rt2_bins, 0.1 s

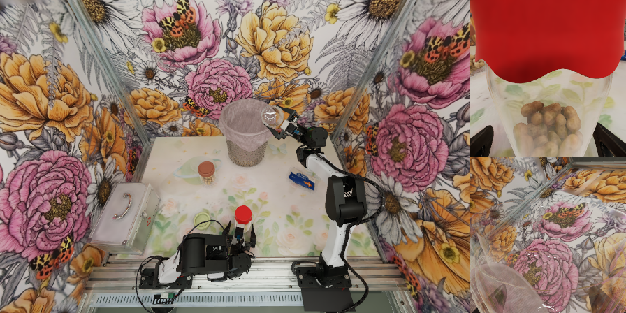R 499 -116 393, 40 85 35, 47 -52 72, 80. L 188 11 48, 98 -18 -10, -18 -98 -2, 95. Camera -109 30 909, 62 1 -78, -1 -100 -1

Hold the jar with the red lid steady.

0 120 125 120 131 136 126 82 131 127 127 127 127 127 0
